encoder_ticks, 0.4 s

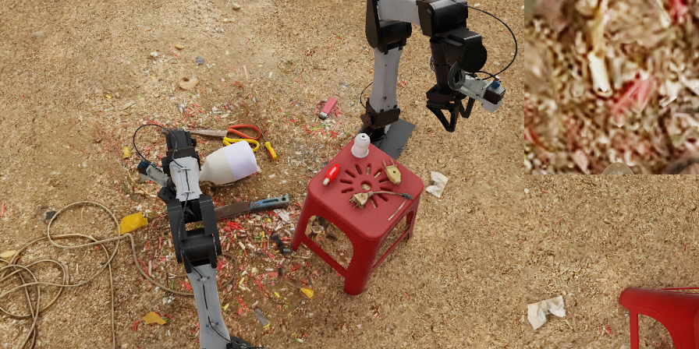R joints 142 77 114 -95 -6 -25, -208 -260 367, -49 25 -84, 24 96 15, 59. L joints -47 133 106 -52 -15 -50, 365 69 19, 32 5 -95, 7 -100 -3, 32. Camera -252 659 1452, 27 -46 -85, -86 -50 0
3661,2924,3349,970,1978,1767,59,1510,3563,3255,1455,1873,1482,32

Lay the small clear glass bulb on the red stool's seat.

3661,2924,3350,969,1976,1767,60,1509,3568,3263,1450,1873,1476,21
